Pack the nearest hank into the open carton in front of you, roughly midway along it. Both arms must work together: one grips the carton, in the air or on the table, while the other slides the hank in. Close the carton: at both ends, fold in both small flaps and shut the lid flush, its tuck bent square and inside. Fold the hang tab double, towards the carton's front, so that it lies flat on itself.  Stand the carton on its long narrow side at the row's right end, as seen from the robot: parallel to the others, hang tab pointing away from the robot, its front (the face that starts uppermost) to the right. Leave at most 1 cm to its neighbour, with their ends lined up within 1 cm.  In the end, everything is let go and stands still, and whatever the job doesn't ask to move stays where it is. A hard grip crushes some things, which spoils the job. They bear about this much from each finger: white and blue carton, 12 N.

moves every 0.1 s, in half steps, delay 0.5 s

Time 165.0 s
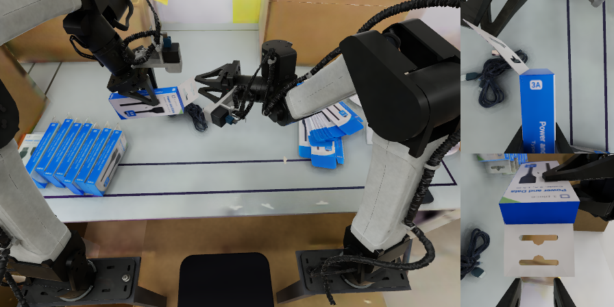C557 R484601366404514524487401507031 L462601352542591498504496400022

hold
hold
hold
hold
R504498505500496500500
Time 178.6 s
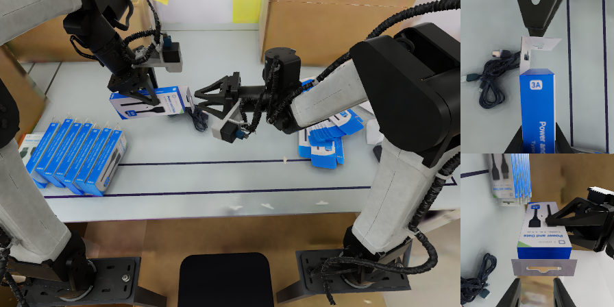C557 R485601352402514513486401504030 L462600353543590498504496400022

R499488511502526503500
R498486514504524502500
R502488519502520503500
R507486525502518503500
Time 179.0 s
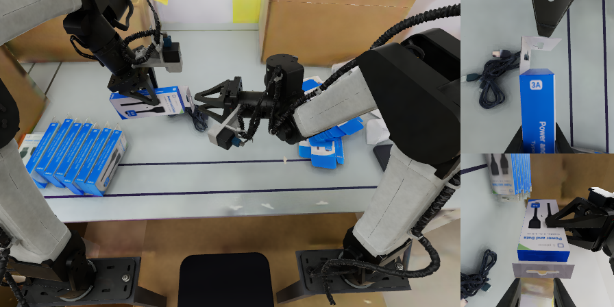C557 R485601350403515519485401504030 L462600353543590498504496400022

R508488527502516503500
R507488522502514503500
R507488522502512503500
R506490518501510504500
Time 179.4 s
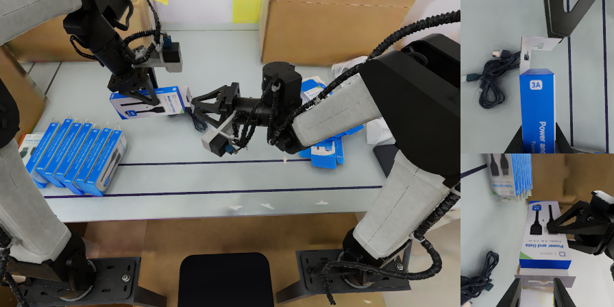C557 R483601348404515524485401504030 L462600353543590498504496400022

R504492512500506503500
R503494508
R501498504
hold
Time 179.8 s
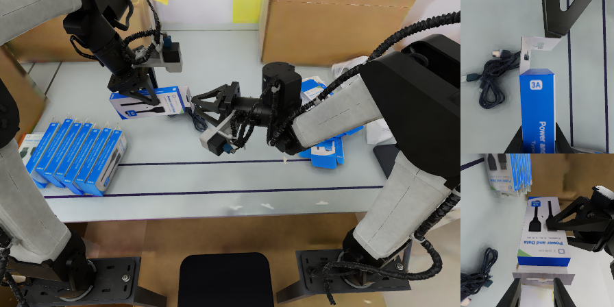C557 R484601350405515528486401504030 L462600353543590498504496400022

hold
R491498502502506499500
R481496502503512500500
R478498505503514500500
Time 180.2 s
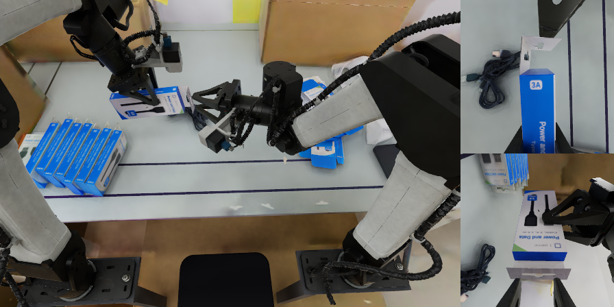C557 R484600351406514530487401504030 L462601353543590498504496400022

R474500503503512500500
R485502507502512499500
R487504513502510499500
R486506514502508499500
R484506515
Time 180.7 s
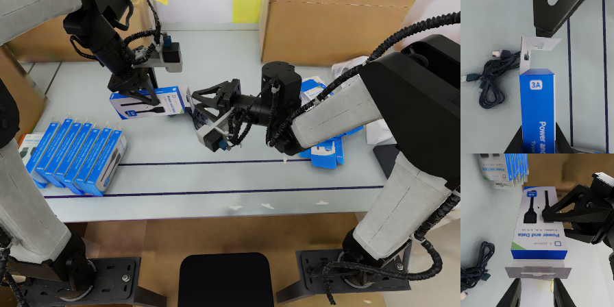C557 R482600351407514534487401504030 L462601353543590498504496400022

R482506519
R484504518
R484508515
R486510511
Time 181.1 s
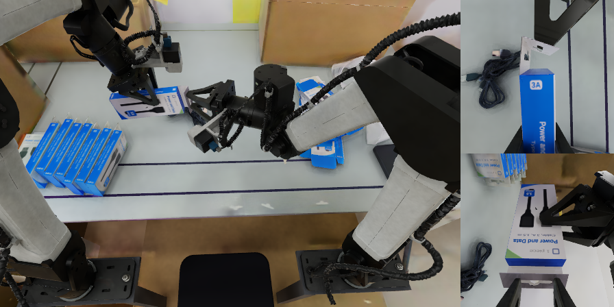C557 R481599352409514539487401504030 L462601353542591498504496400022

R487512510
R487512510
R487512510
R489510509
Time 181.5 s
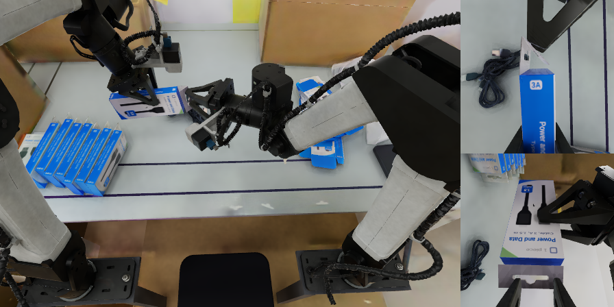C557 R480599353409513540487401503030 L462601353542591498504496400022

R492506503 L504498499
R497502502 L504498499
hold
hold
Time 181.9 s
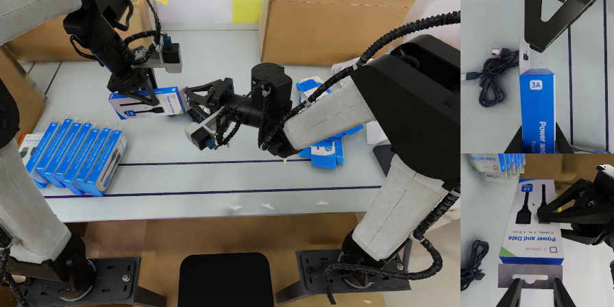C557 R480599354409513540487401503030 L462601353541591498504496400022

hold
hold
hold
R497502500
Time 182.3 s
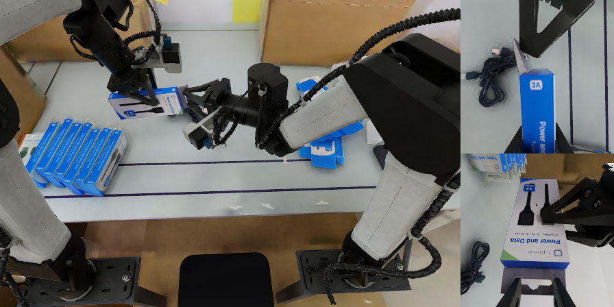C557 R479600354409514540487401503030 L462601353541591498504496400022

R494502499
R490504500
R490502500
R493502501
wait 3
R505496493
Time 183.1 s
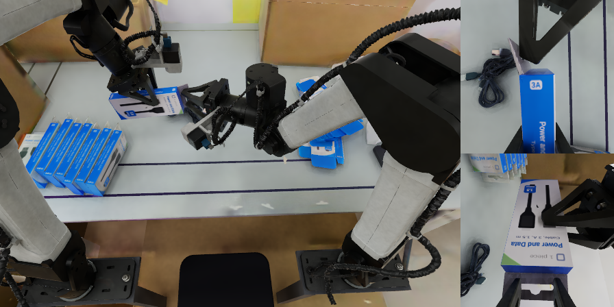C557 R477601354409514539486401504030 L462601352542591498504496400022

R510496487
R522494485498496501500
R535494483498492501500
R544492488498486501500
R551490493497480502500
R543488499498476501500
R533488500498472501500 L496500501
R512490503497468500500 L497500502
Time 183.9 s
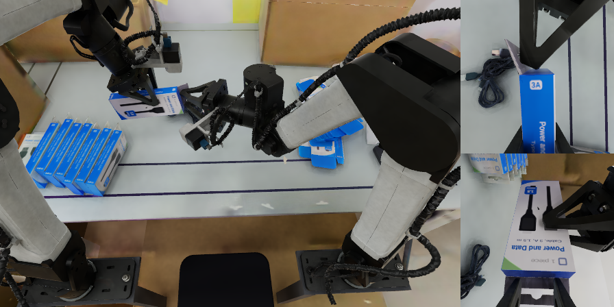C557 R478601354409514539486401504030 L462601352543590498504496400022

R502498506497466500500 L497500502
R494516505492468496500 L497500502
R493528498488472494500 L497500502
R494528492488478494500 L497500502
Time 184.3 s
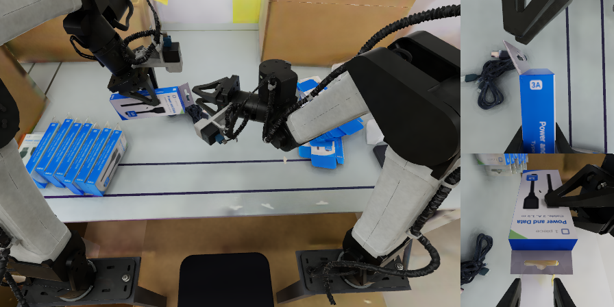C557 R485600358407513535488401504030 L463600352543590498504495400022

R494524489491482495500 L497500502
R494522489491484495500 L497500502
R494522489491486495500 L497500502
R493522485492488496500
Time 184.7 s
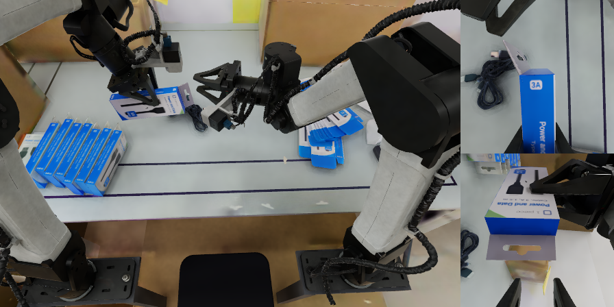C557 R483597363404510525489401501030 L463600352543590497504495400022

R489524480492490496500 L497500502
R492522481492490496500
R494518479492490496500
R496514482495492497500
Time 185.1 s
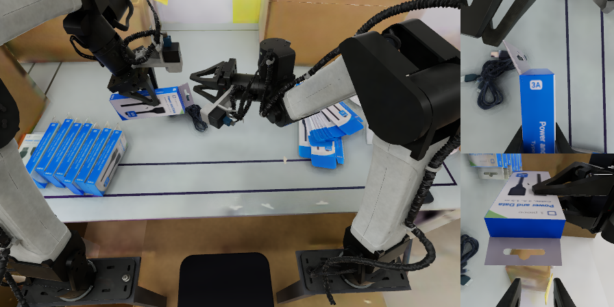C557 R481597364403511521489401501030 L463600352543590497504495400022

R498512484495492497500
R499514486495492497500
R499512486495492497500
R499512486495492497500
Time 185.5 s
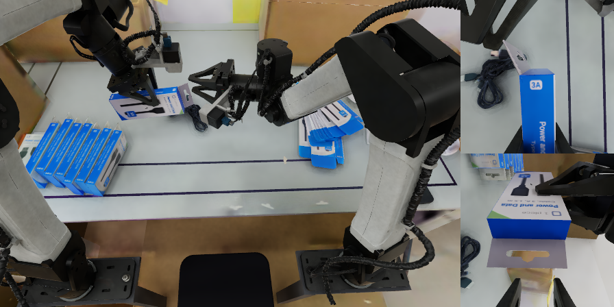C557 R480599364403511520489401502030 L462601352542591498504495400022

R500510487495494497500
R500508490
R501504494
hold
hold
